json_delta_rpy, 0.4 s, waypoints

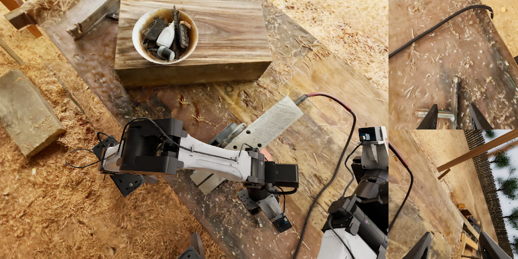R 551 -233 277, 95 -2 -32, 28 -43 86, 60. L 268 -178 70, -17 -64 -75, -97 25 1, 42. Camera 130 -3 748, 20 22 -95, 78 -63 2

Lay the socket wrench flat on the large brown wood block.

{"right": {"position": {"x": -0.2, "y": -1.0, "z": 2.1}, "rotation": {"roll": -0.1, "pitch": -0.4, "yaw": -0.1}, "grip": 0.65}, "left": {"position": {"x": -2.3, "y": 3.1, "z": -3.8}, "rotation": {"roll": 1.1, "pitch": 0.3, "yaw": -1.5}}}
